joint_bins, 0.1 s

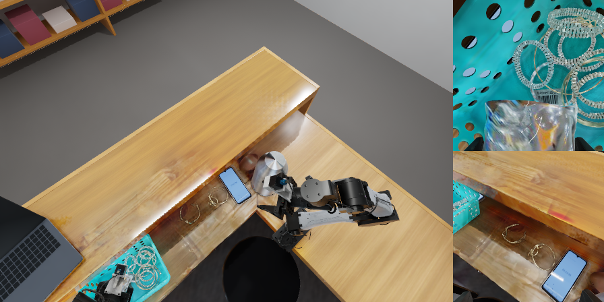R joints 50 44 86 -74 15 9, 146 -204 386, 72 47 -52, 54 -84 -1, 79. L joints 17 74 51 -44 19 69, 291 341 117, 45 -20 -87, -77 -58 -26, 68. Camera 68 21 1092, 34 -30 -89, -67 -75 0

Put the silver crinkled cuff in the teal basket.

128 128 128 128 128 128 214 130 133 126 135 130 131 168
